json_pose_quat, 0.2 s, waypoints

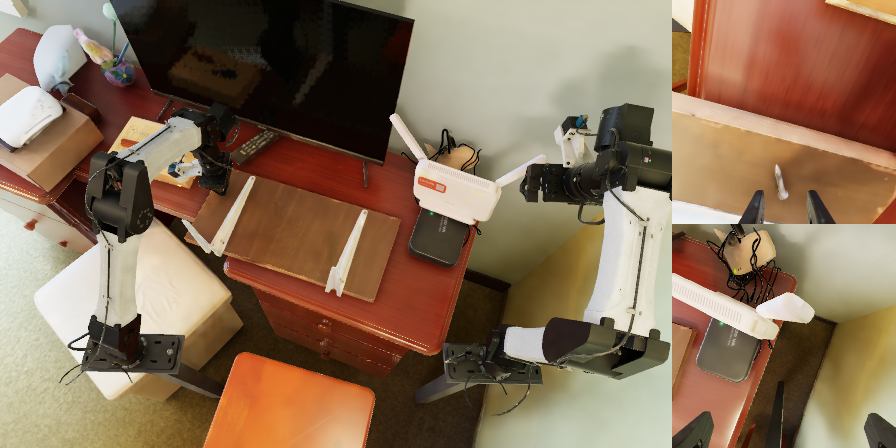R 272 -445 308, 45 1 -89, -1 -100 -2, 95. L 421 260 41, -1 0 -100, 100 -1 -1, 28. Camera -163 -42 962, 47 0 -88, 3 -100 1
{"right": {"position": [0.272, -0.445, 0.308], "rotation": [0.008, -0.973, 0.007, -0.230], "gripper": 0.095}, "left": {"position": [0.421, 0.260, 0.041], "rotation": [0.004, -0.709, -0.705, 0.006], "gripper": 0.028}}

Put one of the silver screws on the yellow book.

{"left": {"position": [0.420, 0.259, 0.038], "rotation": [0.006, -0.709, -0.705, 0.010]}}
